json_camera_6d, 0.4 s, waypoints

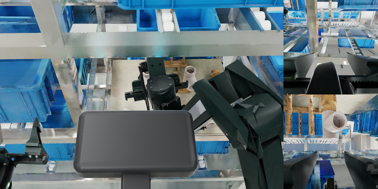R 26 -53 860, -19 -56 81, -98 17 -11, 51. L -259 60 609, 5 -80 60, -100 -3 4, 84. Camera 799, 0 -55 -83
{"right": {"position": [0.026, -0.053, 0.860], "rotation": [0.078, 0.812, 0.578, -0.978, 0.174, -0.112], "gripper": 0.051}, "left": {"position": [-0.259, 0.060, 0.609], "rotation": [0.014, 0.605, 0.796, -0.999, -0.032, 0.042], "gripper": 0.084}}

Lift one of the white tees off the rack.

{"right": {"position": [0.023, -0.047, 0.871], "rotation": [0.091, 0.832, 0.547, -0.976, 0.182, -0.115], "gripper": 0.050}, "left": {"position": [-0.259, 0.060, 0.609], "rotation": [0.014, 0.606, 0.796, -0.999, -0.032, 0.042], "gripper": 0.084}}
